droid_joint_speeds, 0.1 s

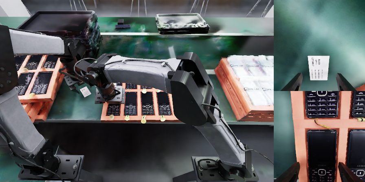R joints 63 135 119 -65 13 61, 258 115 49, 26 3 -97, 2 -100 -2, 72. L joints -6 108 74 -54 1 -44, 344 274 29, 2 0 -100, 61 -79 1, 60. Camera -64 0 537, 61 1 -79, 1 -100 0

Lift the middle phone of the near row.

[0.00, 0.04, -0.01, 0.02, 0.00, 0.00, 0.23, 0.00, 0.10, 0.01, -0.01, 0.00, 0.00, 0.34]
